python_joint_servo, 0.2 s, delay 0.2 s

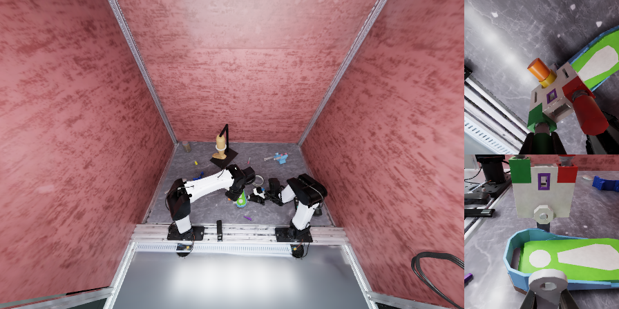R joints 20 107 20 45 -69 -40, 197 -66 44, -9 96 -25, 100 9 0, 18. L joints -59 100 87 -77 1 -113, 165 30 145, -1 -2 -100, 81 -58 0, 15. Camera -130 52 873, 64 0 -77, 1 -100 1
right.servo_j([0.358, 1.862, 0.347, 0.787, -1.210, -0.695])
right.gripper.move(0.018)
left.servo_j([-1.021, 1.750, 1.525, -1.337, 0.018, -1.967])
left.gripper.move(0.015)

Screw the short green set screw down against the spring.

right.servo_j([0.358, 1.862, 0.347, 0.787, -1.210, -0.698])
right.gripper.move(0.000)
left.servo_j([-1.020, 1.753, 1.507, -1.323, 0.018, -1.966])
left.gripper.move(0.000)
